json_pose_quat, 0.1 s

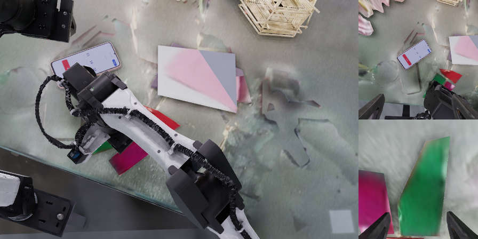R 219 148 19, 2 -1 -100, 42 91 -1, 74. L 303 289 282, 39 -6 -92, 14 -98 13, 93. Camera 9 5 862, 33 1 -94, 30 -95 10
{"right": {"position": [0.219, 0.148, 0.019], "rotation": [0.009, 0.218, 0.976, -0.005], "gripper": 0.074}, "left": {"position": [0.303, 0.289, 0.282], "rotation": [0.049, 0.976, 0.079, 0.197], "gripper": 0.093}}

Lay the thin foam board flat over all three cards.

{"right": {"position": [0.231, 0.159, 0.052], "rotation": [0.059, 0.249, 0.964, 0.071], "gripper": 0.075}, "left": {"gripper": 0.094}}
